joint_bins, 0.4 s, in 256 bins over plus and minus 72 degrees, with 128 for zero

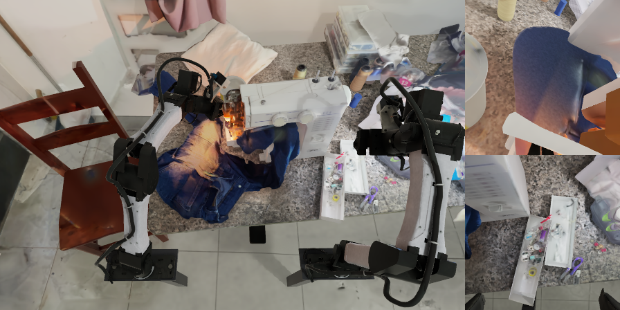R joints -14 78 98 -85 -6 -12, 273 -359 297, 45 -1 -89, 0 -100 1, 92. L joints -17 126 107 -29 47 12, 495 32 163, 23 -83 -51, -80 -46 39, 0. Camera -106 20 966, 46 0 -89, -1 -100 -1

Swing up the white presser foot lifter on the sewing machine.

128 128 128 128 128 128 255 128 130 133 124 128 128 0
